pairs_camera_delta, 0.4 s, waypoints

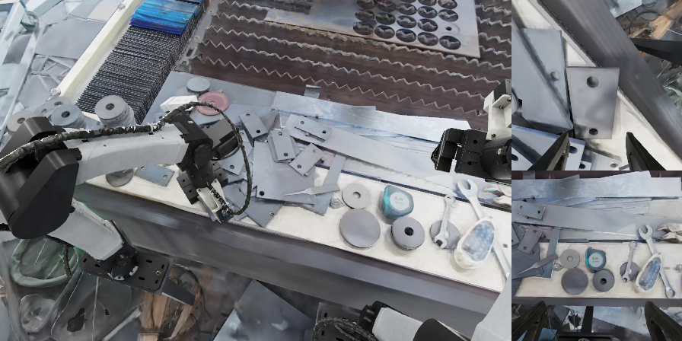R 351 -14 517, 11 3 99, 97 23 -12, 93. L -121 57 771, -1 47 88, -84 48 -26, 55. Camera 753, 0 -47 -88

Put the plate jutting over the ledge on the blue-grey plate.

L: position x=+13 y=+22 z=+20 rotation rx=-2.0 ry=-1.0 rz=+0.9 grip=-1
